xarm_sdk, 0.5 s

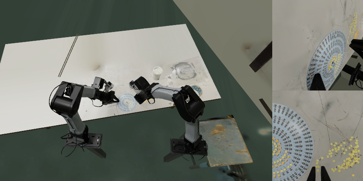R 298 -3 19, 25 27 -93, 73 -68 0, 11. L 269 139 14, 11 -71 -70, 5 -69 72, 0. Camera -182 4 1000, 48 1 -88, 6 -100 2
right.set_servo_cartesian([297.9, -2.6, 19.2, -179.7, -21.6, 46.7])
right.set_gripper_position(96)
left.set_servo_cartesian([269.0, 139.1, 13.6, 134.1, -2.1, 6.6])
left.set_gripper_position(0)

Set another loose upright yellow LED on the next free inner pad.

right.set_servo_cartesian([297.0, -3.5, 14.8, -179.8, -20.9, 46.7])
right.set_gripper_position(7)
left.set_servo_cartesian([268.9, 139.1, 13.6, 134.1, -2.1, 6.6])
left.set_gripper_position(2)
